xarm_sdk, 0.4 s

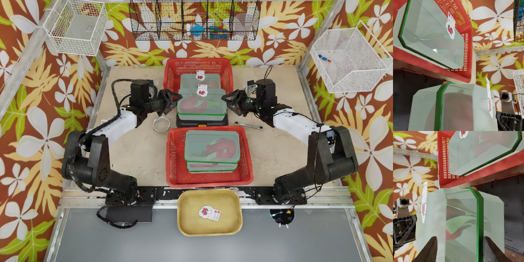R 358 -93 179, 49 76 -43, -6 -46 -88, 48. L 362 116 183, 52 -74 -43, 6 -47 88, 47. Camera -185 27 887, 49 1 -87, 0 -100 -1
right.set_servo_cartesian([357.7, -93.0, 178.6, -116.0, -10.3, -27.9])
right.set_gripper_position(437)
left.set_servo_cartesian([362.4, 115.9, 182.6, 115.8, -11.5, 29.5])
left.set_gripper_position(430)

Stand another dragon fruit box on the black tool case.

right.set_servo_cartesian([375.1, -93.9, 154.6, -114.3, -14.8, -29.2])
right.set_gripper_position(398)
left.set_servo_cartesian([377.6, 115.0, 156.4, 113.8, -14.5, 30.5])
left.set_gripper_position(390)
